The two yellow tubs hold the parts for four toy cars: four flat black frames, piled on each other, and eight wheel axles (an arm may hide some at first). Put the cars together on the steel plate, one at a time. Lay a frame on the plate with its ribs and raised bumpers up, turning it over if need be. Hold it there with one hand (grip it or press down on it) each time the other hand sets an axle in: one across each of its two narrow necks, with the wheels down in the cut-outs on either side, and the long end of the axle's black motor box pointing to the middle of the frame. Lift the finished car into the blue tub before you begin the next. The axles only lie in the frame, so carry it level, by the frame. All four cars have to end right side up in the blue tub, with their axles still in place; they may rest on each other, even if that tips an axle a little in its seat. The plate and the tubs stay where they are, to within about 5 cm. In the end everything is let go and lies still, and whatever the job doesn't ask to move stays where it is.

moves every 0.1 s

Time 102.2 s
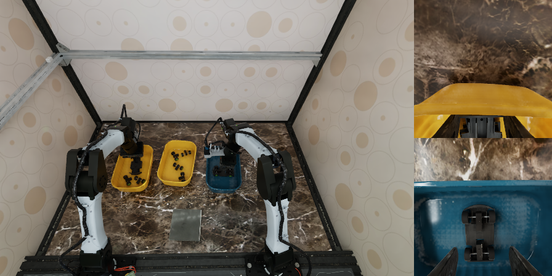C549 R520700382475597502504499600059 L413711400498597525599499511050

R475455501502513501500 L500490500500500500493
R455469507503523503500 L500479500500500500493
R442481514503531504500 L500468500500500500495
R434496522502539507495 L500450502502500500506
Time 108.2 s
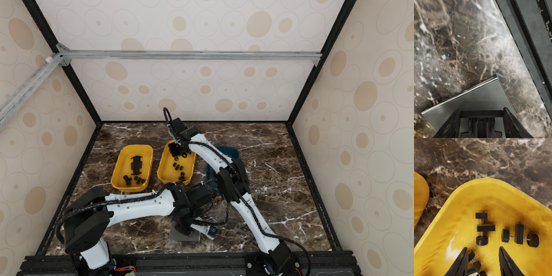C549 R464703399467588533585512551036 L491708310521597489453500412049

R497519498 L501512500
R496520498500499500500 L499516500
R495516500 L497519499
R495516501 L497519498
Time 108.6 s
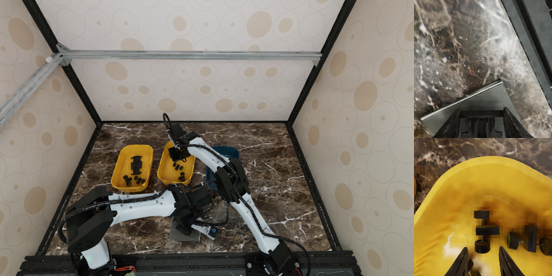C549 R463710398468589532585512551036 L491711311522597490453501412049

R496514502 L497515499
R495512502 L497512499
R496508503 L497509498
R497508502 L496508498
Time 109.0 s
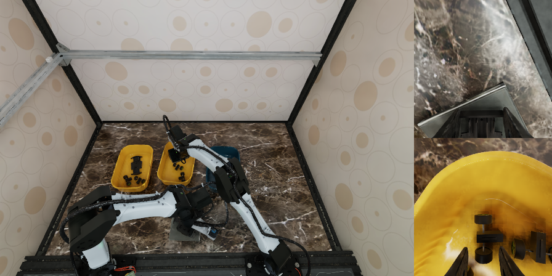C549 R462712398467588533585512552036 L492712311523597490453502412049

R499509500 L496508498
R500510499 L495508497
R501509498 L495508497499500502517
R501508498 L495508497499500502517
